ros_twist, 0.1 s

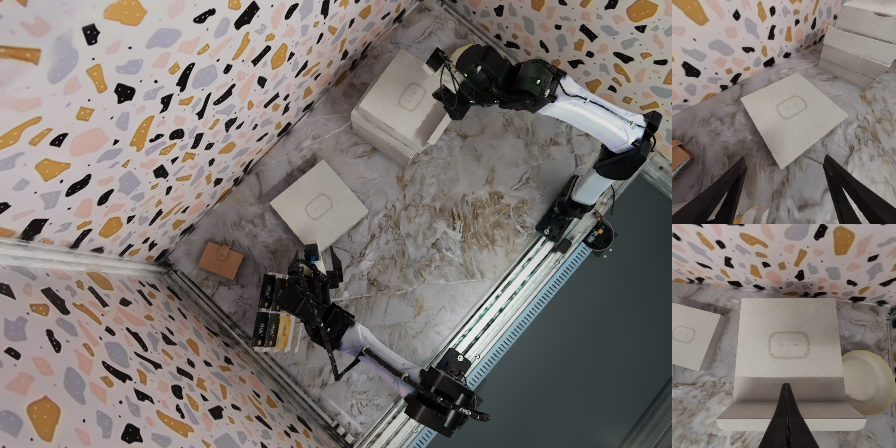R 458 -218 260, 58 4 -81, 5 -100 0, 0. L 466 242 135, 58 -60 -55, -71 -70 2, 80. Camera 367 282 1164, 10 -13 -99, -79 -62 0

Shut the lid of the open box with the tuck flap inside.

right_twist: {linear: {x: -0.015, y: 0.000, z: -0.060}, angular: {x: -0.04, y: 0.11, z: 0.00}}
right_gripper: {position: 0.000}
left_twist: {linear: {x: 0.000, y: 0.000, z: 0.000}, angular: {x: 0.00, y: 0.00, z: 0.00}}
left_gripper: {position: 0.080}
